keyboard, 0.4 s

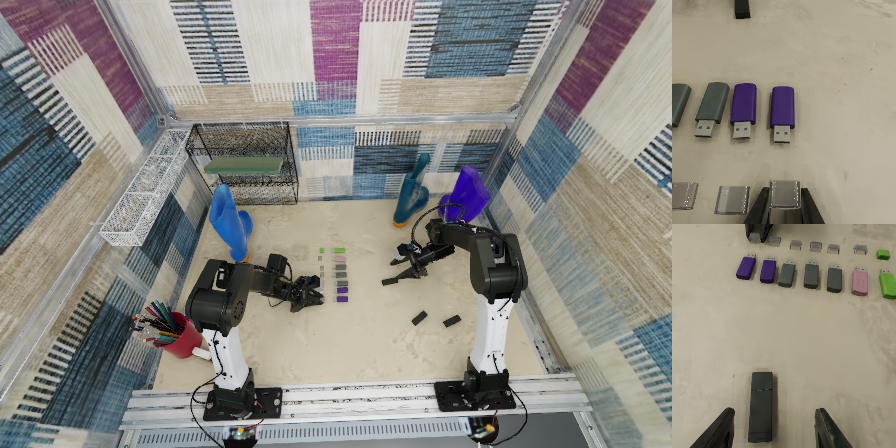R 193 842 491, -81 57 -13, -17 -2 98, 50. L -67 883 406, 84 54 2, 3 -1 -100, 17. Camera 896, -1 77 64, 100 1 0

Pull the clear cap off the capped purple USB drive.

R> d3 f11 w2 q1 L> d1 w1 x15
